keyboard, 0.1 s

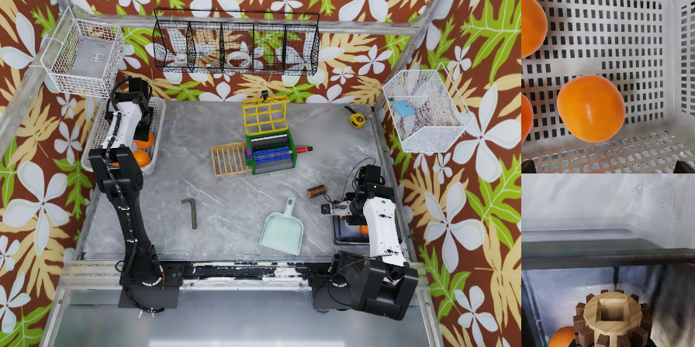R 325 888 346, 7 98 16, 0 -16 99, 35. L -432 852 671, -34 89 30, 6 -29 95, 85. Camera 981, 2 87 49, 100 -2 0

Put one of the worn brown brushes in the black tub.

R> f3 x5
